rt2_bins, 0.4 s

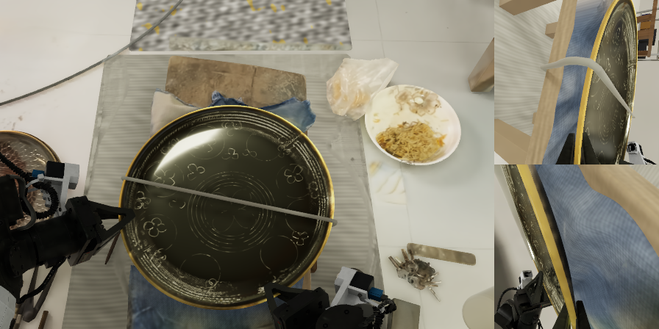R 205 -72 310, 68 50 -53, -51 -19 -84, 5. L 322 150 302, 49 -72 -50, 15 -50 86, 6. Camera 78 -36 942, 46 0 -89, -1 -100 0

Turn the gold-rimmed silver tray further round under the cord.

0 147 100 130 130 126 183 255 98 116 129 130 128 183 255
